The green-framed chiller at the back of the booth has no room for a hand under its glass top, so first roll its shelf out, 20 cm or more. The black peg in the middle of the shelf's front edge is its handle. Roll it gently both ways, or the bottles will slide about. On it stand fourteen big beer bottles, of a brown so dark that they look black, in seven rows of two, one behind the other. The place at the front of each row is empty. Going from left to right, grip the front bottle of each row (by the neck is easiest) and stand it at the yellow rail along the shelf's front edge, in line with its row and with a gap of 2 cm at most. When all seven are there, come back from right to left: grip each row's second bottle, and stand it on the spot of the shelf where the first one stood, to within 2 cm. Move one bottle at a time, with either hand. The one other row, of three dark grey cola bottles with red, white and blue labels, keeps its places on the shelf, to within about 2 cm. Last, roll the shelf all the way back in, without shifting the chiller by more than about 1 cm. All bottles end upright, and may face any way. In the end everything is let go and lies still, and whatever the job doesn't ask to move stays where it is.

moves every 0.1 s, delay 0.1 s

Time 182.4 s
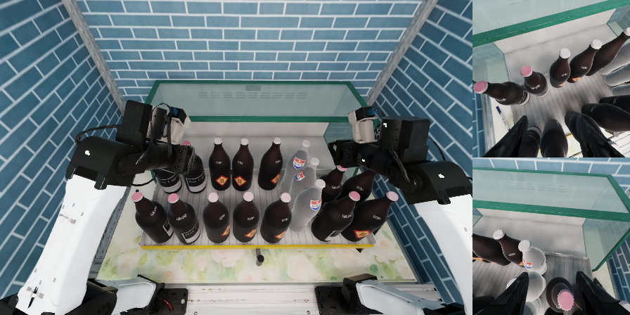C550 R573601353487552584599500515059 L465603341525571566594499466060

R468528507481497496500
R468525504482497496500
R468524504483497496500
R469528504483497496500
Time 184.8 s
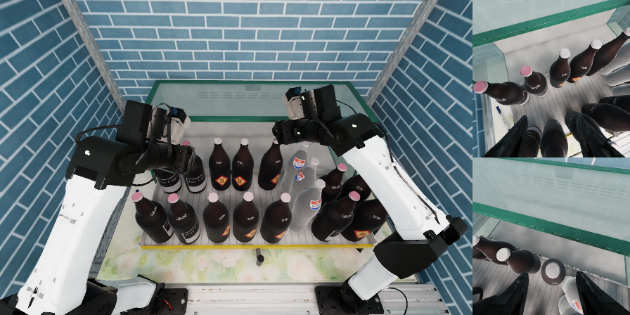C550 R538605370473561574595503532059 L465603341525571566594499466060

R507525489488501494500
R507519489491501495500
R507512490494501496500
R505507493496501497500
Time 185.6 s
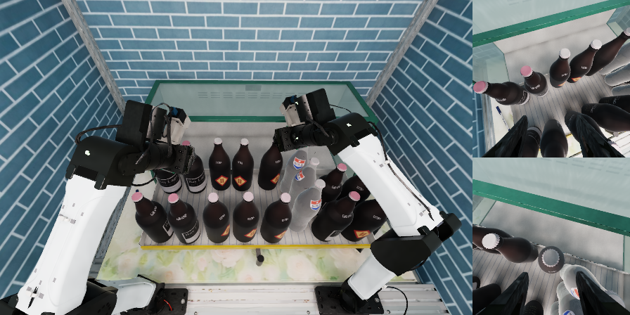C550 R540613367478571567595501531059 L465603341525571566594499466060

R499498501
R499498501
R499498501
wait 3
R498507504499500499500
R496516507497500498500
R494529513494500497500
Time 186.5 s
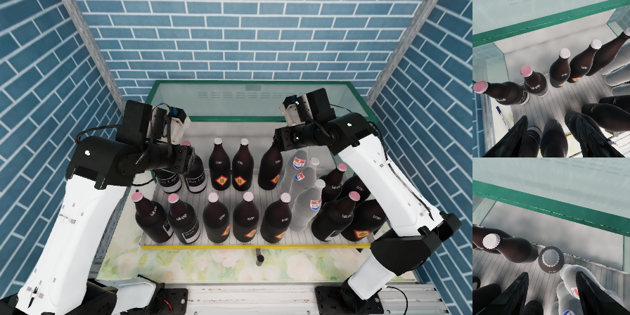C550 R540613367478571567595501531059 L465603341525571566594499466060

R492540517492500495500
R492539517492500495500
R493533515493500496500
R496517509497500498494
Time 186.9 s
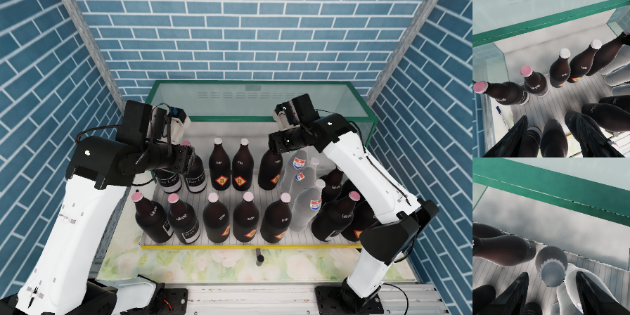C550 R537626372482579559595499531059 L465603341525571566594499466060

R499505504499500500494
R500498501501500501460
R500496501501500501460
R499496500501500501465
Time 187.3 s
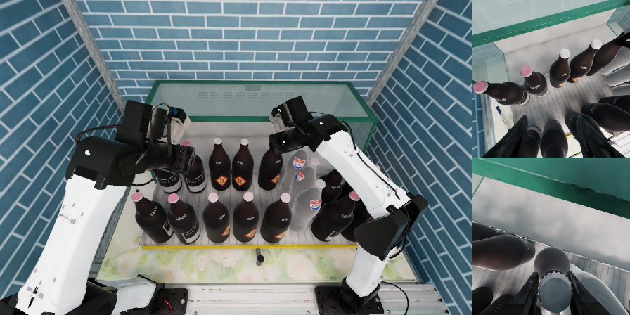C550 R537627373483579558595498531029 L465603341525571566594499466060

R499496500501500501471
R495475500507499504471
R492454500513498508471
R492455500513498508490
R492456500513498508490
R492456501513498508490
R492456501513498508490
R492456501513498508490
R492456501513498508490
R493457501513499508490
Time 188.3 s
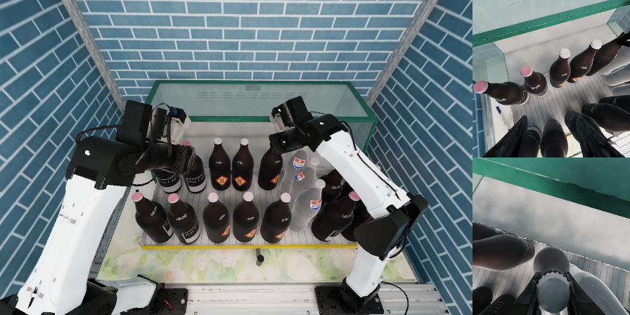C550 R537627372483580558595498531029 L465603341525571566594499466060

R494457502513499508490
R496458505513500508490
R497459507513500508490
R498456507514501507490
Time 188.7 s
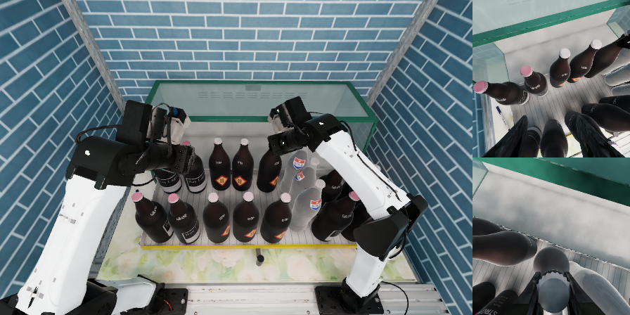C550 R535627370481581556594499533029 L465603341525571566594499466060

R499455506514501507490
R500458501513501506490
R500464495512500505490
R500472488509499504490
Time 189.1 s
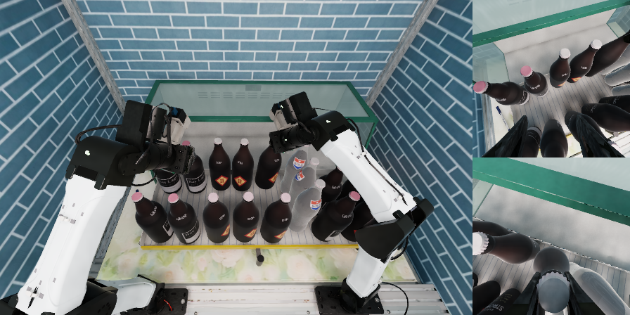C550 R535620368478577560594501534029 L465603341525571566594499466060

R500480483508498503490
R500489480506498502490
R500496478505497501490
R497500480505497501490
